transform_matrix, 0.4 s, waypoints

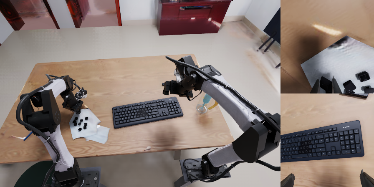R 322 -180 214, 40 21 -89, -3 -97 -24, 91. L 367 368 33, -6 -1 -100, -43 -90 3, 15. Camera -122 11 798, 61 -4 -79, -7 -100 -1
right matrix: 0.917 -0.027 0.397 0.322 -0.117 -0.972 0.205 -0.180 0.381 -0.235 -0.894 0.214; gripper: 0.091
left matrix: 0.903 -0.427 -0.055 0.367 -0.428 -0.904 -0.011 0.368 -0.045 0.033 -0.998 0.033; gripper: 0.015

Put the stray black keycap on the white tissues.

right matrix: 0.917 -0.027 0.397 0.322 -0.118 -0.972 0.205 -0.181 0.381 -0.235 -0.894 0.214; gripper: 0.092
left matrix: 0.903 -0.429 -0.020 0.383 -0.429 -0.903 -0.003 0.362 -0.016 0.011 -1.000 0.027; gripper: 0.012
